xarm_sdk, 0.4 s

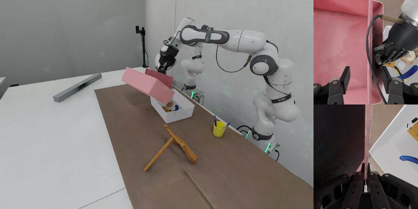R 500 -106 197, 37 79 -50, -62 -19 -76, 4. L 491 -121 355, 42 -19 -89, -89 -28 -36, 54. Camera 1005 826 727, -38 -76 -53, -90 44 0
right.set_servo_cartesian([500.2, -106.3, 196.7, -123.1, 24.6, -40.1])
right.set_gripper_position(35)
left.set_servo_cartesian([491.2, -121.1, 354.5, -157.7, -16.3, -79.4])
left.set_gripper_position(528)

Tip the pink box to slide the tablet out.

right.set_servo_cartesian([500.2, -106.3, 196.7, -123.1, 24.7, -40.0])
right.set_gripper_position(0)
left.set_servo_cartesian([487.2, -139.5, 354.2, -157.7, -16.8, -79.2])
left.set_gripper_position(531)
